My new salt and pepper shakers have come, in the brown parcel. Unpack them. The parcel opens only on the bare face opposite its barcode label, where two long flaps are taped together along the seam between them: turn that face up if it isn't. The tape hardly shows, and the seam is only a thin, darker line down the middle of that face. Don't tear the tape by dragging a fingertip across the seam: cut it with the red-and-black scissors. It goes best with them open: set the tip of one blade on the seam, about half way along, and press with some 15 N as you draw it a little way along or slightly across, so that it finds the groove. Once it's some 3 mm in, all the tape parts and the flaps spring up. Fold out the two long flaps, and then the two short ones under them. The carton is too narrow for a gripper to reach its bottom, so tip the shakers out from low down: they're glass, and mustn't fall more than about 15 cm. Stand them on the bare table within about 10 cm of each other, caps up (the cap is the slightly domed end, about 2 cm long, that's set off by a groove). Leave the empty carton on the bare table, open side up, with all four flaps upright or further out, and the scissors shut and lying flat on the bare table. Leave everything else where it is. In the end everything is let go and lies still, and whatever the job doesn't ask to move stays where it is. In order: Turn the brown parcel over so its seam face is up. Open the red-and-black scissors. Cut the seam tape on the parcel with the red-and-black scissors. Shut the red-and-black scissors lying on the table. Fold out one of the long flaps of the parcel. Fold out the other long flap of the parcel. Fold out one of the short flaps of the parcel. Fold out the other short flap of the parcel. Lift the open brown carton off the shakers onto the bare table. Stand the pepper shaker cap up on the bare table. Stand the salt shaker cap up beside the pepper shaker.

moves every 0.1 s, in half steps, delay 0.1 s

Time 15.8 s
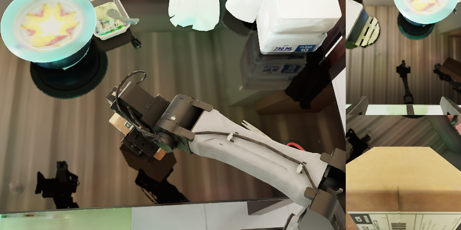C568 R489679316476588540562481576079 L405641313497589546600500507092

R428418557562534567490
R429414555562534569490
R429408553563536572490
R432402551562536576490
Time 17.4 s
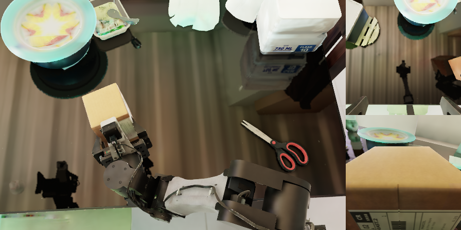C568 R470689320465522591592488538079 L405641313497589546600500507092

R496490505519516536490
R499484504516514533490
R499480504514512533490
R501476504514512533490
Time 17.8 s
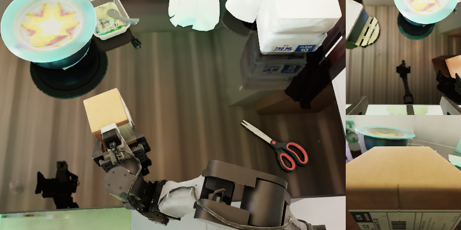C568 R469694320466519592593489536079 L405641313497589546600500507092

R501482504512510530490
R501482504513510529490
R501486504511510526490
R501492502510508524490
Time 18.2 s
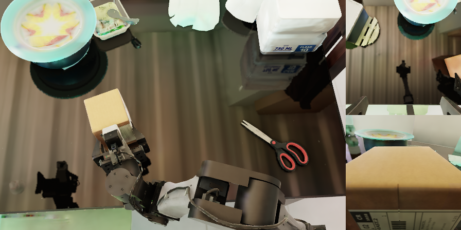C568 R469695320467517593593492535080 L405641313497589546600500507092

R501496502509508521490
R503496503509508519490
R503500503508506517490
R503504503508506517490
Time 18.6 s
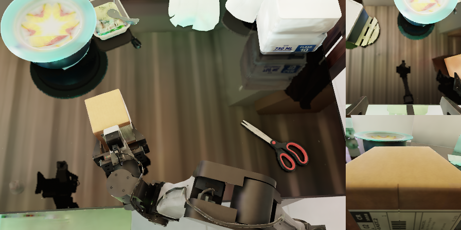C568 R469695321467515593594493534080 L405641313497589546600500507092

R501502502506506514490
R503502503506506514490
R502500501507506512490
R503500503507506512490
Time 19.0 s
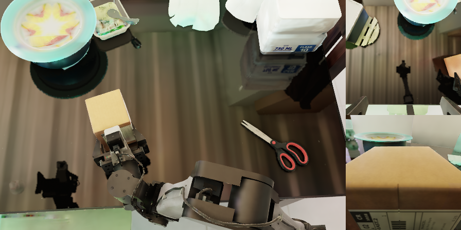C568 R469695321467514593594494534080 L405641313497589546600500507092

R501500502507506512490
R501502502507506512490
R501502502505504512490
R501502502504502509490
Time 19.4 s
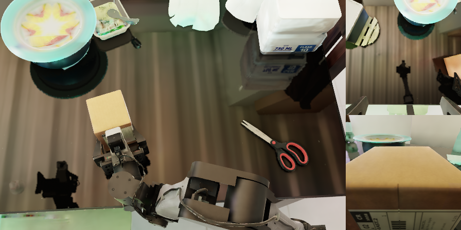C568 R469696320468511594595497532080 L405641313497589546600500507092

R501502502
R499502502501500504514
R499500502501500502512
R499500502501500502509
